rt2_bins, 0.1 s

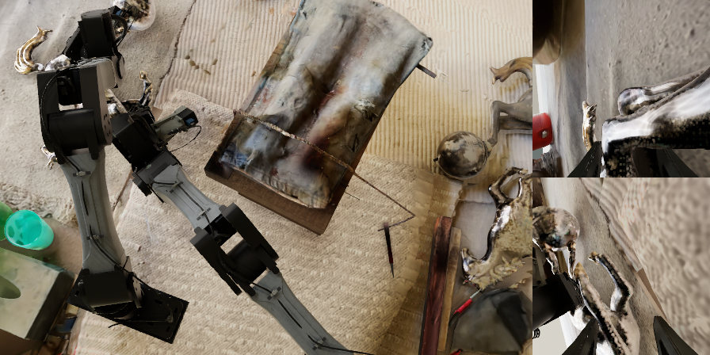R 367 371 52, 64 47 -61, -41 -46 -78, 52. L 472 570 53, 30 71 -63, 2 -67 -74, 49. Camera 24 -43 1229, 25 9 -96, 35 -94 0

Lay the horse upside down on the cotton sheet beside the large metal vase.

0 122 118 136 118 135 133 111 121 126 141 121 130 132 116
